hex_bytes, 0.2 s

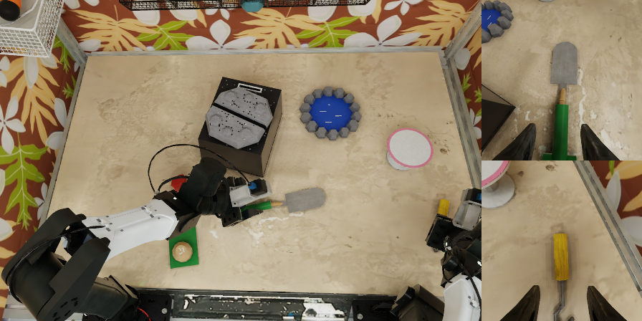R 435 804 182, 30 77 56, 92 -8 -39, 49. L -7 805 244, 75 64 19, 21 4 -98, 49. Camera 866, -5 91 40, 100 5 0

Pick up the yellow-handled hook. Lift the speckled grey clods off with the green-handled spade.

7DF81580C7F37E980D7658098037FC7FE80A8127A0
